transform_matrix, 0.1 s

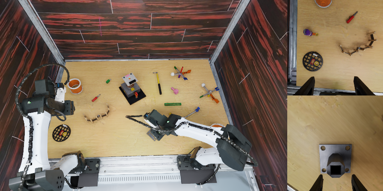R 163 -103 54, 17 17 -97, 70 -71 0, 43. L 232 343 229, 37 3 -93, 7 -100 -1, 64. Camera -108 -8 936, 50 -3 -86, -3 -100 1
right matrix: 0.690 0.703 0.172 0.163 0.682 -0.711 0.172 -0.103 0.244 -0.002 -0.970 0.054; gripper: 0.043
left matrix: 0.928 0.074 0.365 0.232 0.067 -0.997 0.032 0.343 0.367 -0.006 -0.930 0.229; gripper: 0.064

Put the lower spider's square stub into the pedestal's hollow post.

right matrix: 0.685 0.709 0.166 0.162 0.689 -0.705 0.168 -0.104 0.236 -0.001 -0.972 0.060
left matrix: 0.928 0.075 0.366 0.232 0.068 -0.997 0.033 0.343 0.367 -0.006 -0.930 0.229; gripper: 0.065
